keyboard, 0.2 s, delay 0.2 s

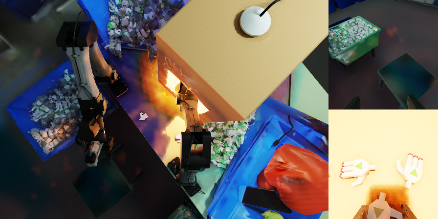R 181 952 211, 50 73 46, 67 0 -74, 40. L -261 801 -148, 3 44 -90, -100 1 -3, 54. Camera 974, 0 100 7, 100 0 0

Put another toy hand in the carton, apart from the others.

R> x5
